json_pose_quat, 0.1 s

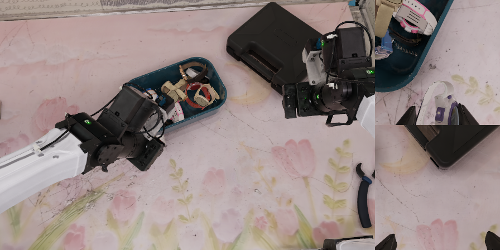R 328 -291 153, 41 2 -91, 4 -100 0, 88. L 272 53 96, 30 -29 -91, -69 -72 0, 40. Camera -20 -24 813, 42 -1 -91, -6 -100 -2
{"right": {"position": [0.328, -0.291, 0.153], "rotation": [0.006, -0.978, -0.020, -0.208], "gripper": 0.088}, "left": {"position": [0.272, 0.053, 0.096], "rotation": [0.082, 0.907, -0.362, 0.200], "gripper": 0.040}}

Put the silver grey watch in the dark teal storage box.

{"right": {"gripper": 0.089}, "left": {"position": [0.273, 0.054, 0.095], "rotation": [0.076, 0.907, -0.361, 0.201], "gripper": 0.036}}
